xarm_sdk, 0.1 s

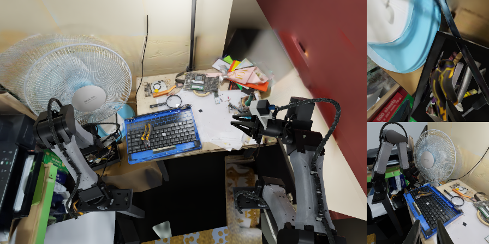R 194 -178 293, 34 93 -17, 94 -34 -1, 22. L 282 427 -130, 33 23 -91, -74 -53 -40, 44. Camera -122 -22 888, 47 1 -88, -1 -100 -2
right.set_servo_cartesian([194.2, -178.2, 292.7, -178.2, -80.1, 68.2])
right.set_gripper_position(198)
left.set_servo_cartesian([282.0, 427.2, -130.4, -156.2, -0.4, -54.6])
left.set_gripper_position(397)

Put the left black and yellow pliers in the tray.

right.set_servo_cartesian([194.2, -178.1, 292.6, -177.9, -80.1, 68.0])
right.set_gripper_position(204)
left.set_servo_cartesian([261.2, 418.7, -110.8, -159.1, 0.6, -54.1])
left.set_gripper_position(389)
